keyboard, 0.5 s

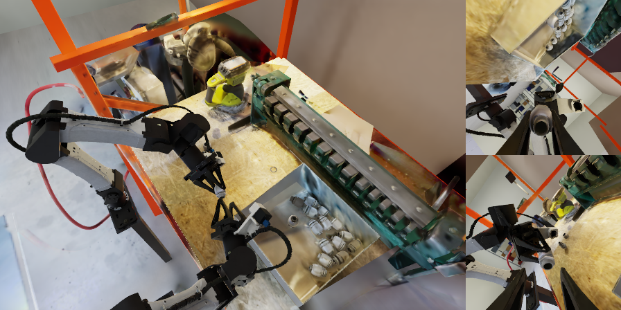R -11 661 283, -21 1 98, 64 76 13, 46. L -35 675 339, 64 45 -62, 68 -71 18, 27. Camera 875, 1 83 56, 100 -1 0

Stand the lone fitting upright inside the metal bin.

R> a10 f9 s62 k12 e10 l4 L> d37 f13 s18 i14 e6 l6 x27
